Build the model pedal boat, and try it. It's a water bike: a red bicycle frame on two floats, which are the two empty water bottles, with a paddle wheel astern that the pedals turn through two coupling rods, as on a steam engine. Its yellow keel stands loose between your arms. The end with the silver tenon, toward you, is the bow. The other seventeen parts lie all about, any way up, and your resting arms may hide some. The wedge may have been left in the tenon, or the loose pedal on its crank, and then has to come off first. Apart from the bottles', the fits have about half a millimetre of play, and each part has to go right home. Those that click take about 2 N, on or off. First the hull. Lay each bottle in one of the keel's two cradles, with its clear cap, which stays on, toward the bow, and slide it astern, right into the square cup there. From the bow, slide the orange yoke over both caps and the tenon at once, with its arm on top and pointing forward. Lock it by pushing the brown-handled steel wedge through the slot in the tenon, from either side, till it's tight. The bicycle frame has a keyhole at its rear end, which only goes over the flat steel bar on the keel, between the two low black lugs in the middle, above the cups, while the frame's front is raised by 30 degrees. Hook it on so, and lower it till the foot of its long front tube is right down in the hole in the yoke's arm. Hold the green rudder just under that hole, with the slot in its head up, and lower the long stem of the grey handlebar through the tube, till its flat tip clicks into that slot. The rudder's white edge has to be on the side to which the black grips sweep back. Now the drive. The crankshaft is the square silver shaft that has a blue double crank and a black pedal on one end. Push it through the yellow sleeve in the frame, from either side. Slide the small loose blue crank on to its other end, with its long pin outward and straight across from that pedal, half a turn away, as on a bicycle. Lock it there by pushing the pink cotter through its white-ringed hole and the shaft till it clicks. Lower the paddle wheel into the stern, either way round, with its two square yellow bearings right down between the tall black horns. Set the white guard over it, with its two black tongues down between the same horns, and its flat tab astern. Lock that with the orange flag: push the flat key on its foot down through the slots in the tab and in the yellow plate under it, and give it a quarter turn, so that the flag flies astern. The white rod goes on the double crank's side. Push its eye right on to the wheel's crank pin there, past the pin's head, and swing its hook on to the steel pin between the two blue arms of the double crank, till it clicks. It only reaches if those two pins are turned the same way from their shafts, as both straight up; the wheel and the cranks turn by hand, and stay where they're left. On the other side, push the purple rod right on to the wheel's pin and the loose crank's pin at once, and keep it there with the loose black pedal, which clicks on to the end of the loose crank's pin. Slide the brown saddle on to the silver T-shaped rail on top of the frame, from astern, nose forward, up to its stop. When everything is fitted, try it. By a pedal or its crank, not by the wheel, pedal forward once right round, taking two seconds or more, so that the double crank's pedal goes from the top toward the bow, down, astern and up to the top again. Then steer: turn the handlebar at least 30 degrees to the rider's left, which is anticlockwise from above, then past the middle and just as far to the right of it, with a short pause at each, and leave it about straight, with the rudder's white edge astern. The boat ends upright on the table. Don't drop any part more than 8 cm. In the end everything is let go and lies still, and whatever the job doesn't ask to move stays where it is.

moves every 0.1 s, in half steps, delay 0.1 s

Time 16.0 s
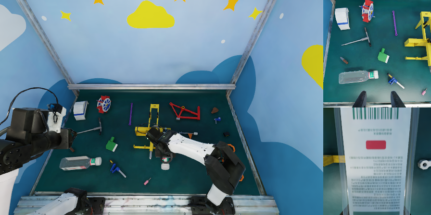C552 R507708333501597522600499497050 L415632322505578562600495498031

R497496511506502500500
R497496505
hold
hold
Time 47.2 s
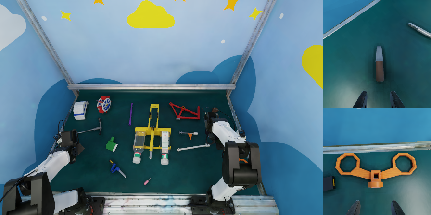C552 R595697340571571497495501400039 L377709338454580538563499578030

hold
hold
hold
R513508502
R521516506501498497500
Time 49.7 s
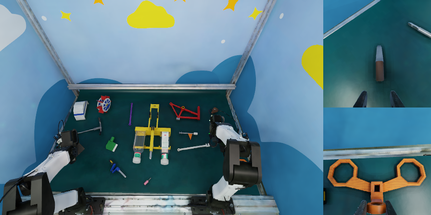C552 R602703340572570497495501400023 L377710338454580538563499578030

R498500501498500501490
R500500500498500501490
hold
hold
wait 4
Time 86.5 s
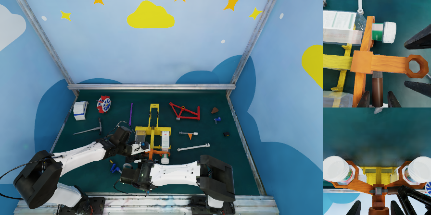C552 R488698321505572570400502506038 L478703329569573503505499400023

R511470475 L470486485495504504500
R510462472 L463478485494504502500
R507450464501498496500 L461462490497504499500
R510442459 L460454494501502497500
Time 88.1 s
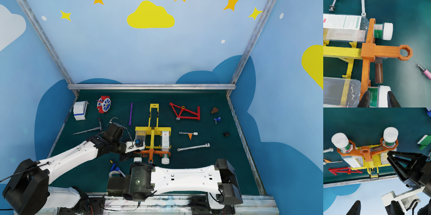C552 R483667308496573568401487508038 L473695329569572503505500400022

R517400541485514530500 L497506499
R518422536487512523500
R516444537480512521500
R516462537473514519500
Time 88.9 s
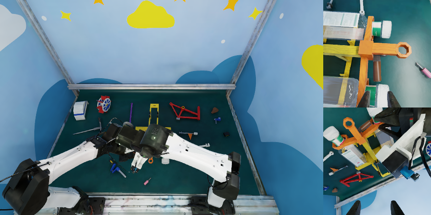C552 R487655328494585552413470539037 L472696328569573503505499400022

R507490553466520532500
R507488553467518534500
R506486551468518538500
R504484551467518540500
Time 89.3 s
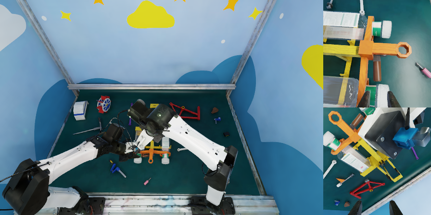C552 R491658341492592538426469559034 L472696328569573503505499400022

R507484553470518543500
R507482554471518545500
R511478553474518544495
R510472556479516545495
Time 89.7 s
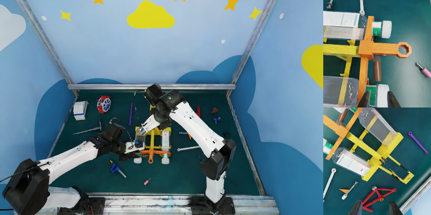C552 R497660354482595524442470576033 L472696328569573503505499400022

R503470535487510538500
R506468532489508537500
R512466538491510537500
R506466538493510536500
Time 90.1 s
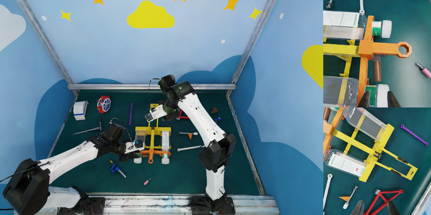C552 R503661364470594518457470585030 L472696328569573503505499400022

R521468544495512535500
R522466543495512537500
R519462544499510536500
R526460548502510537500
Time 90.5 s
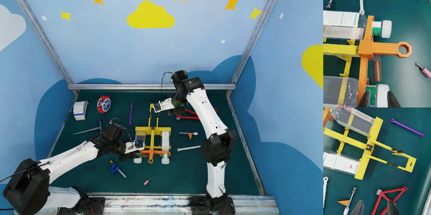C552 R511662373460590515471472591030 L472696328569573503505499400022

R528460546502510537500
R531460544502510539500
R536462545504510537500
R539464542505508534500
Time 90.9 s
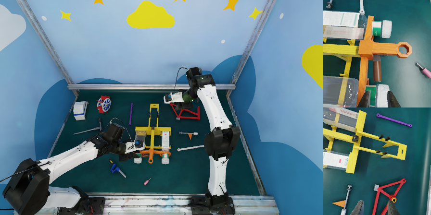C552 R521663382450585517486472595030 L472696328569573503505499400022

R541466541506508532500
R524464530509504527500
R527466525509504527500
R531466526509504529500
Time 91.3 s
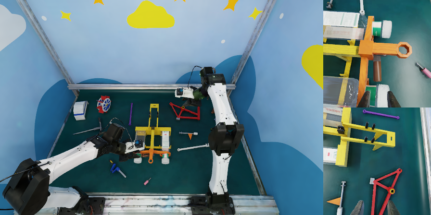C552 R532664389443580521500474597030 L472696328569573503505499400022

R542470533509506529500
R535470529510504524500
R531476526512502523500
R530480522512500523500
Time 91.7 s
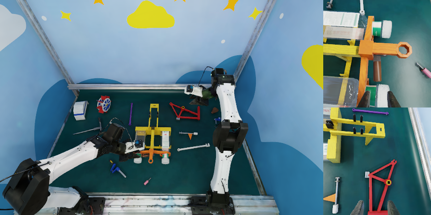C552 R543666394438575525511477597030 L472696328569573503505499400022

R538484526514500525500
R530488522511498522500
R523504520512496517500
R514512517511492513500
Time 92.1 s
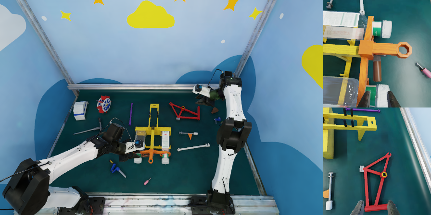C552 R553671398434570528518478596030 L472696328569573503505499400022

R515522514510490511500
R506518511509490510500
R500534506504490505500
R485540501503486501500
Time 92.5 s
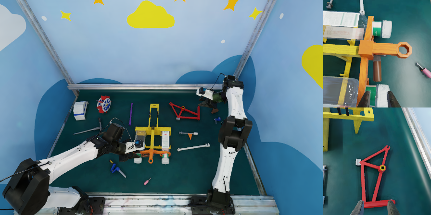C552 R558678401433568528518478596030 L472696328569573503505499400022

R479554500502484499500
R479548500500486500500
R477554499499486498500
R473556500501486497500
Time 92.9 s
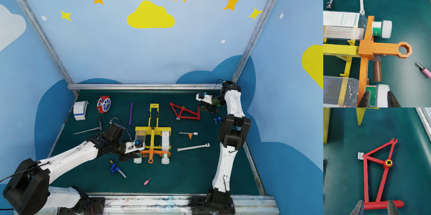C552 R559689401432569523515482597030 L472696328569573503505499400022

R468566500499486498500
R469546502501488497500
R459540505502490499500
R451530503502492499500
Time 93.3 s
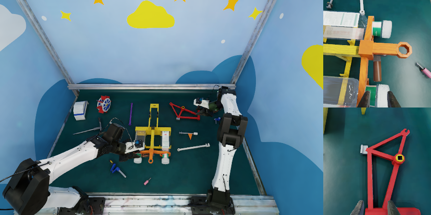C552 R558701400432571518512486598030 L472696328569573503505499400022

R444528503501494502500
R449520504
R454510507
R459504505503496503500
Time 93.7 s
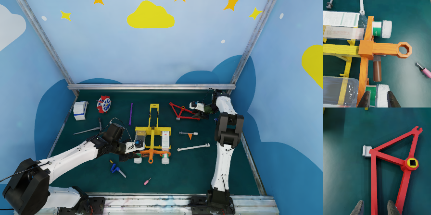C552 R552708400431571516510488599030 L472696328569573503505499400022

R461498504503496503500
R463494502503494503500
R462494500501494504500
R463494497501494504500
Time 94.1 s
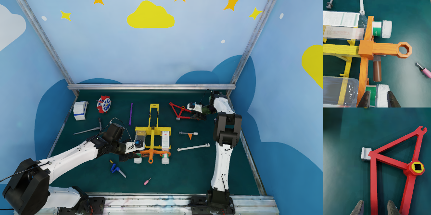C552 R550711400431571516510487599030 L472696328569573503505499400022

R463496497499494504500
R463498495499494504500
R467494496499494504500
R472488497501496504500
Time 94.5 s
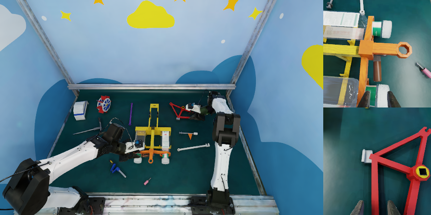C552 R548712400431571515509488599030 L472696328569573503505499400022

R474486498
R476484497
R477480499501496504500
R477480499503494503500
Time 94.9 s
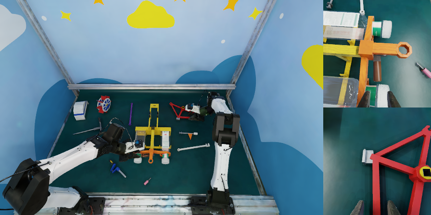C552 R547713400431571514509489599030 L472696328569573503505499400022

R479480499503496503500
R485480499
R494480500
R498480501
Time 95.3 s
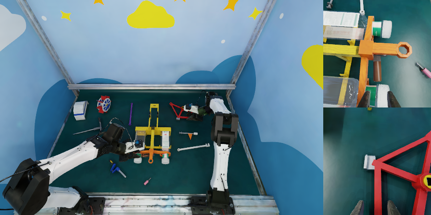C552 R544713399431571513507489599030 L472696328569573503505499400022

R498480501
R498482501
R501482502
R501486502
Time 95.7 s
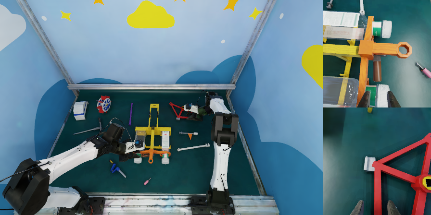C552 R544712399430570513507488599030 L472696328569573503505499400022

R500492500
hold
hold
hold
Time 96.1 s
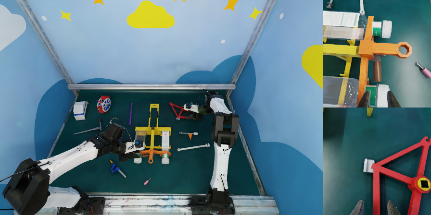C552 R544711400430570514507488599030 L472696328569573503505499400022

hold
R491510505
R482518510
R478520511
R476526510
R480530509
R485534505
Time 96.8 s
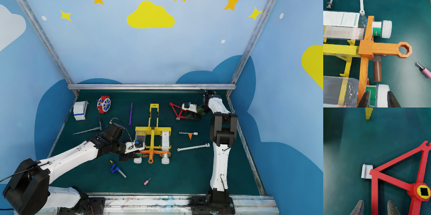C552 R541711400429569514507487599030 L472696328569573503505499400022

R489534506
R489534504
R487534504
R486536502497498499500
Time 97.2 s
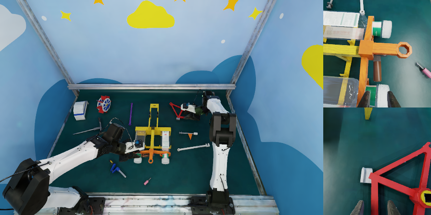C552 R539712401429569515508487599030 L472696328569573503505499400022

R488532502
R492530502
R497530503
R499530503
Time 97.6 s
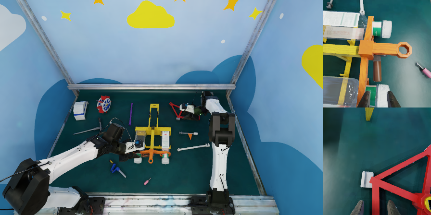C552 R538713401429569514507487599030 L472696328569573503505499400022

R499530503
R499530503
R498528501
R500520500
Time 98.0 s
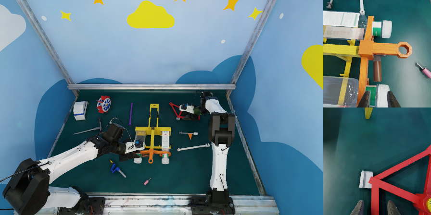C552 R538715401429569514507487599030 L472696328569573503505499400022

R503506501
hold
hold
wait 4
R503500501501500497471
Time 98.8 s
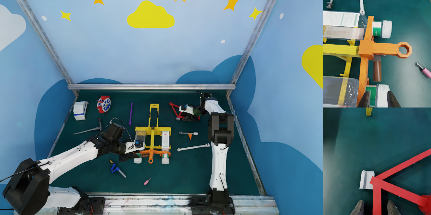C552 R537717401429569513507488599030 L472696328569573503505499400022

R503500501501500497471
R501498502502500499489
R500498500500500500491
R500498500500500500491
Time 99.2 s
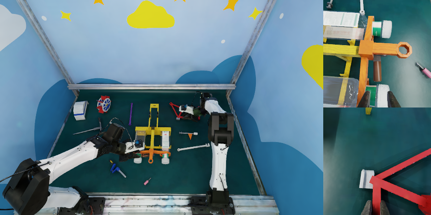C552 R538717401429570513507488599010 L472696328569573503505499400022

R500498500500500500491
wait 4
R499478496489508499491 L506472513494488494500
R495456491479516500491 L511446528485476486500
R482430495472526499491 L517438545480466477500
R469408502470534499491 L519444551476462472500
R468414504481528500491 L516468529480474477500
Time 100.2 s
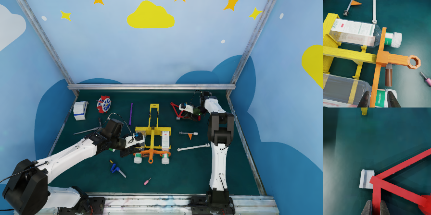C552 R537715400432572511514498599010 L474690334572569509517496401022

R464398505486530502491 L518478528479478475500
R466386507488532502491 L518480530481478473500
R468382511488534502491 L517480534482478472500
R461372510490534503491 L516482535482478472500
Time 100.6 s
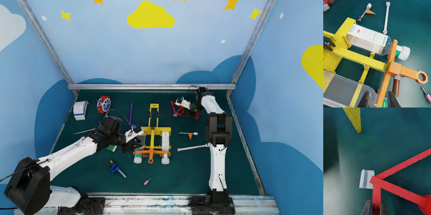C552 R532707401435575512528509595010 L475687340577563514530485406022

R459370503491536505491 L514488531482480472500
R461374498489536506491 L509494529481482473500
R461370496492538507491 L506500525481482473500
R461368496492538509491 L505504522479482473500
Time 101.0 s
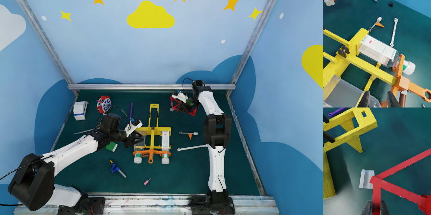C552 R526695401438577516543517589010 L476685347581555520539474412022

R461372492494538508491 L504506518479484473500
R461370490495538510491 L502504518479484473500
R460368488495540512491 L500504519478484471500
R465376488498538513491 L499502517481486473500
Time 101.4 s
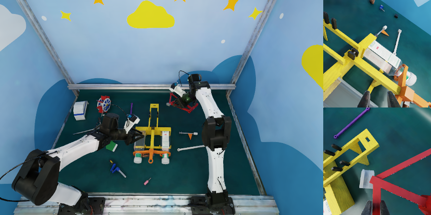C552 R520682400440577521558524578010 L476686351584548524545461420022

R464374486499540515491 L497504518478486471500
R463372483499542517491 L495502518477486469500
R470382487503536516491 L495502512481490473500
R467378488504536520491 L492508509479490475500
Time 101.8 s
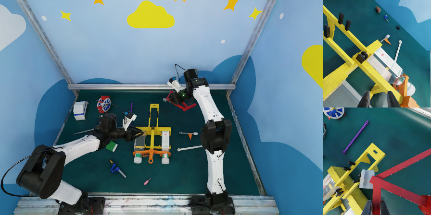C552 R514671398442577526570531564010 L475687356587541528547448429022

R465372488506540523491 L489512506480490477500
R470388493509534520491 L490514501484492482500
R467386488508536525491 L494514494490498489500
R464382486509540529491 L501510489496502493500
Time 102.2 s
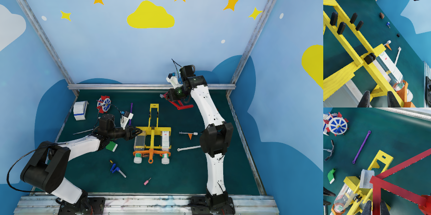C552 R509662395443575532578538549010 L473689359588536531547437438022

R461384483505544534491 L502508487
R457388478504546537491 L499510485
R458398480503546541491 L499512484
R461406483502546544491 L499512484
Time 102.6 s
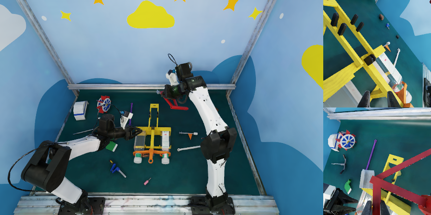C552 R502652390442571540582549531010 L473689359589535531547436439022

R464412486502546546491 L499512485
R463412489503544549491 L499510485
R464418486504542551491 L500508487
R466422486505542553491 L500504494
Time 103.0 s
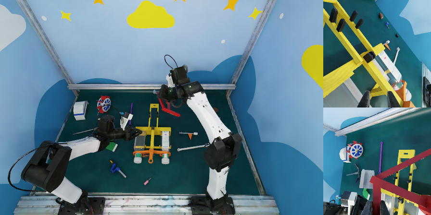C552 R497649385441566547577563508010 L473690358589534530546435439022

R467428483505540555491
R469430483505540555491
R472436480506538557491
R474438479507536559491
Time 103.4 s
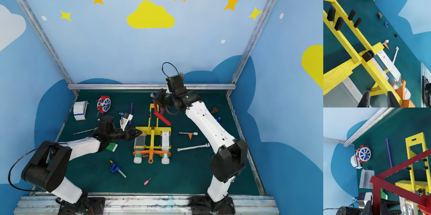C552 R491650379440560552564576487010 L473690357589534529545435438022

R479442475505534561491
R481442475506534563491
R484440471504532564491
R486442469505532566491
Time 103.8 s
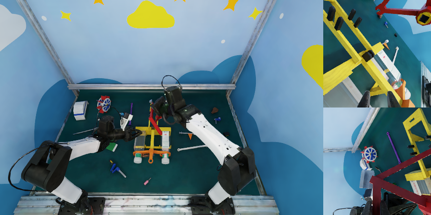C552 R489654371438554556545584469010 L473690357589534529545435438022

R489444468504528564491
R493450466504526564491
R496440482510520551491
R498438486513516546491
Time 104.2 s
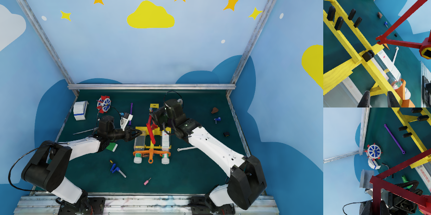C552 R488659363435547560522587455010 L473690357589534529545435438022

R496438489516514541491
R498446482514510537491
R498444488516508530491
R499444498517506526491
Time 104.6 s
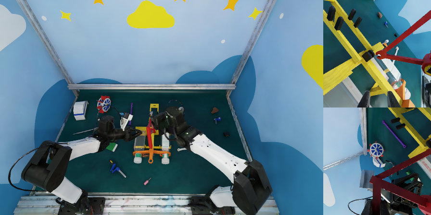C552 R487661359434543562509586451010 L473690357589534529545435438022

R501446504520506523491
R501454504519504519491
R501456502518504517491
R501454502518504517491
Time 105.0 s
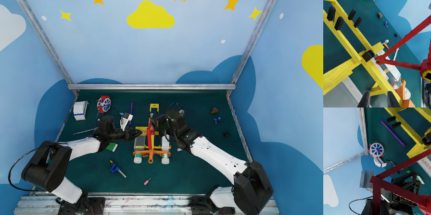C552 R488663358434541563505586449010 L473690357589534529545435438022

R501456502518502517491
R501456502518502517491
R499448503520502517491
R497440505520502517491
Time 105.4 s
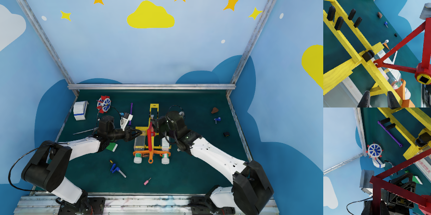C552 R488666358434542562504585447010 L473690357589534529545435438022

R497438505522502516491
R497438505522502516491
R497438505522500516491
R497444505520500515491
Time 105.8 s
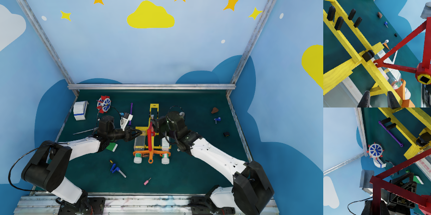C552 R488665358434540563503586448010 L473690357589534529545435438022

R496454506516500511491
R496472506511500509491
R497486503506500504491
R499496503
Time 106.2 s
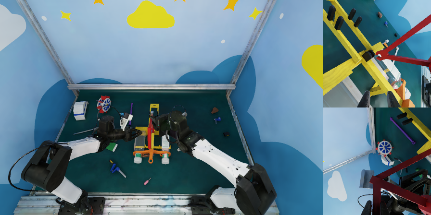C552 R488658359432532566498589455010 L473690357589534529545435438022

hold
hold
hold
hold
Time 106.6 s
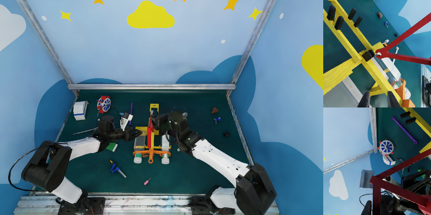C552 R488658359432531567497590456010 L473690357589534529545435438022

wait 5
R499504496501496497491
R496504493501494497491
R499508498
R503512503499498498491
R506512504
R503510503
R501508504
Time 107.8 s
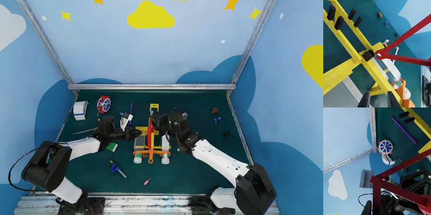C552 R488658358432531566498589455010 L473690357589534529545435438022

R501506504
R501506504
R501506504
R501506504
R501506502
R499504503
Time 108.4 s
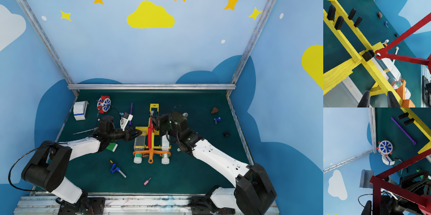C552 R488659359432531566498590455010 L473690357589534529545435438022

hold
hold
hold
hold
